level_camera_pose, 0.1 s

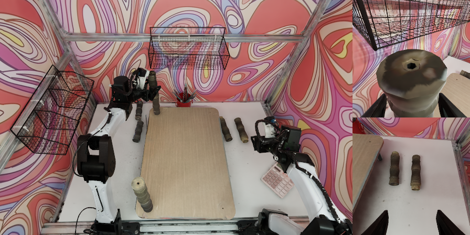R 383 703 455, -8 63 77, 99 0 11, 65. L -107 589 686, 66 14 74, 75 1 -66, 67. Camera 894, 0 78 63, 100 -1 0
R596676364492563577599500511065 L473647422566514574575501434067

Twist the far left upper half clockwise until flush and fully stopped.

R596676364492563577599500511066 L474642422549506587587503451068
